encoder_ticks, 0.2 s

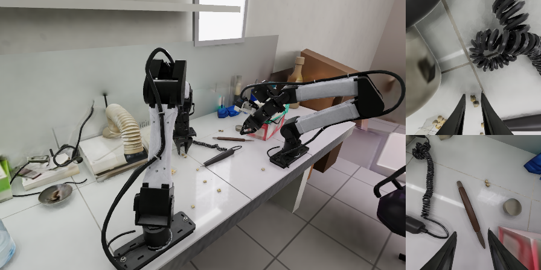R joints 17 35 17 -34 1 -5, 196 -250 67, 60 18 -78, 36 -93 6, 49. L joints -45 125 92 -57 0 -24, 289 20 18, 0 -1 -100, -36 -93 0, 24. Camera -350 476 519, 66 -58 -48, -65 -76 2
2244,2451,2243,1665,2054,1996,49,1536,3470,3096,1396,2054,1777,24

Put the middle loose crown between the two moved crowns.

2244,2451,2243,1665,2054,1996,48,1536,3470,3089,1396,2054,1780,24
